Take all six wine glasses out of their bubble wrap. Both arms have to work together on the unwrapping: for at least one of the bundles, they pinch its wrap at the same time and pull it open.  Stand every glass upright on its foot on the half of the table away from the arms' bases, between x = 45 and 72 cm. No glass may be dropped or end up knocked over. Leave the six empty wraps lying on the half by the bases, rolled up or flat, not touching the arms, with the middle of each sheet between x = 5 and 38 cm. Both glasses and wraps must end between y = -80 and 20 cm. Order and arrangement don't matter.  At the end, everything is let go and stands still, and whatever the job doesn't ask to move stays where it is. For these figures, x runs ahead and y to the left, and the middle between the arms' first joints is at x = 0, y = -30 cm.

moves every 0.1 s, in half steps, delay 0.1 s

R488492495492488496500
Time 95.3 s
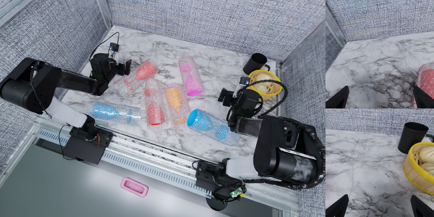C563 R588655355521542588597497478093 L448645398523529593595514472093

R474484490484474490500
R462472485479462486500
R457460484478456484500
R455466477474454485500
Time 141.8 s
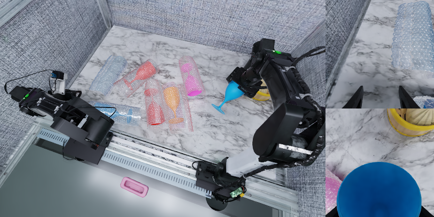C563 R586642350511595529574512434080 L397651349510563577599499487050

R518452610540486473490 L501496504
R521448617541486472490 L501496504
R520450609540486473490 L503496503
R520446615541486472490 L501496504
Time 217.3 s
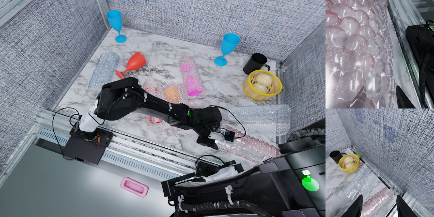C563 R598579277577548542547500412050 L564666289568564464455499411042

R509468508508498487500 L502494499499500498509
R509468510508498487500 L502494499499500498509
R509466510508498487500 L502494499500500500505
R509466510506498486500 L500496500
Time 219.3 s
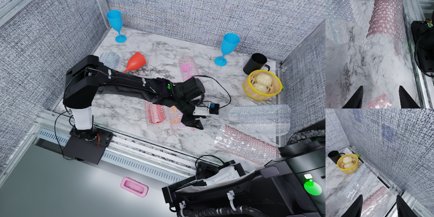C563 R598579276578549540545500411050 L545649309566569472469492405051

R507466515508494485500 L430468583502472520500
R508466512508494485500 L428472582502472520506
R507466510508496485500 L426472583500472521506
R509466510508496485500 L428468582502474520500
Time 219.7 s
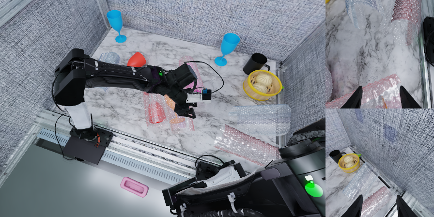C563 R598579277577549541547500412050 L536647321563575480482489402055

R509466510508496485500 L428466582502474518508
R509466510508496485500 L429462580504474518508
R508466512508496485500 L431458581505474515505
R507466515508494485500 L431456581505474515508
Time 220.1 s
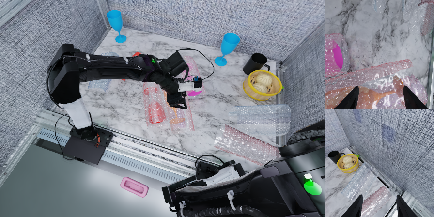C563 R598579276578549540545500411050 L526646333557581486497485401064

R507466515508494485500 L431458581505474515508
R508466512508494485500 L429460580505476515500
R509466510508496485500 L426464576506476517508
R509466510508498485500 L423466575506476517507
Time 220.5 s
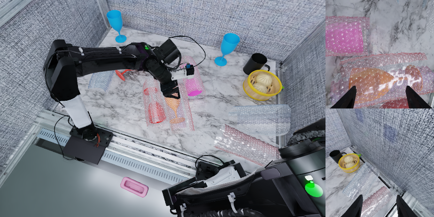C563 R598579277577549541547500412050 L518644346553585492511484402073

R509466510508496485500 L423466575506476517500
R509466510508496485500 L423468573506478517508
R509466510508496485500 L421472574504478518508
R509466510508496485500 L420476572504478518505
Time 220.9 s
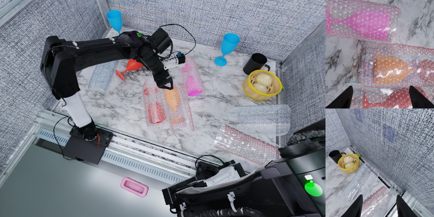C563 R598579276577549540546500411050 L508642358547588499526485405083

R506466513508494485500 L420484570502478520507
R507466515508492485500 L419492568501480523507
R507466515506492486500 L421498567499480523500
R507466515506492486500 L418502566499480523500
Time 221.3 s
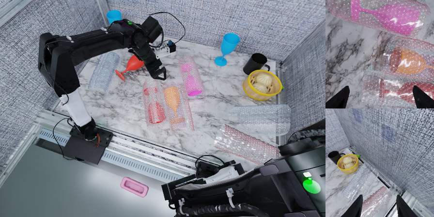C563 R598579276578548540545501411050 L498640369542591505539487409092

R507466515506492486500 L416504565499478523500
R507466515506494486500 L416502565499480523500
R507466515508494485500 L418502564499480523500
R508466512508494485500 L418504566499480523500
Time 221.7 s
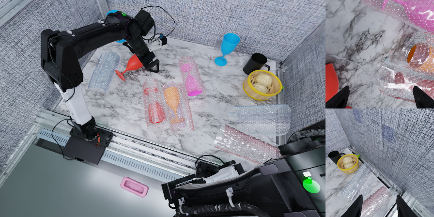C563 R598579276577548541546500411050 L488641381534594508551489415092

R509466510508496485500 L417506562497480524500
R509466508508498485500 L417510562497478524500
R509466510508496485500 L417512562497478522500
R509466510506496486500 L421514555497480522500
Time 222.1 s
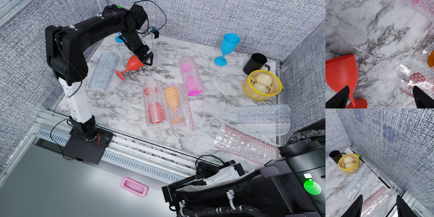C563 R598579276577548541546500411050 L478644392526596511562492422092

R508466512508496485500 L437508539495486518500
R506466513508494485500 L445506530495488518500
R508466512508494485500 L451504524497488516500
R508466512506494486500 L450504522497488516500
